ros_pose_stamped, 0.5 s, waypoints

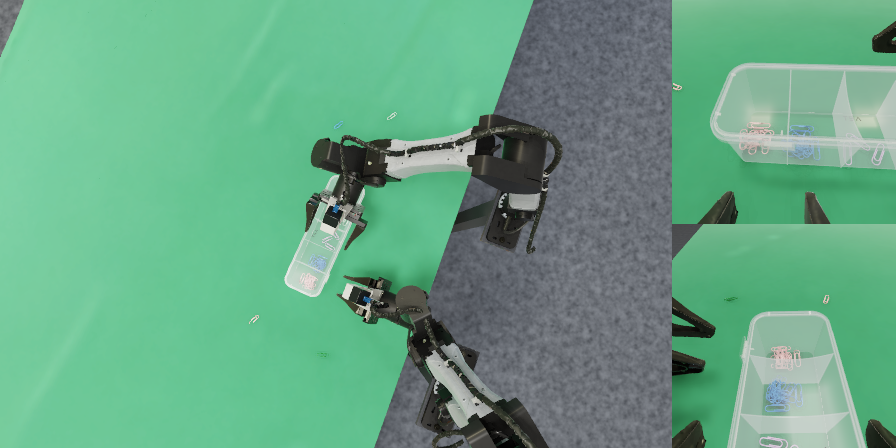R 390 0 95, 6 93 -37, 100 -7 -1, 92. L 312 93 70, 91 0 -42, -1 -100 -1, 40. Camera 352 36 961, 3 -8 -100, -93 -36 0
right_pose: {position: {x: 0.3901, y: -0.0002, z: 0.0954}, orientation: {x: -0.606, y: -0.564, z: -0.407, w: 0.386}}
right_gripper: {position: 0.0925}
left_pose: {position: {x: 0.3116, y: 0.0933, z: 0.0704}, orientation: {x: -0.843, y: 0.008, z: -0.538, w: 0.002}}
left_gripper: {position: 0.0401}

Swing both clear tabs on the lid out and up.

right_pose: {position: {x: 0.3964, y: -0.0050, z: 0.1140}, orientation: {x: -0.610, y: -0.556, z: -0.420, w: 0.377}}
right_gripper: {position: 0.0932}
left_pose: {position: {x: 0.3119, y: 0.0934, z: 0.0712}, orientation: {x: -0.843, y: 0.008, z: -0.539, w: 0.001}}
left_gripper: {position: 0.0392}
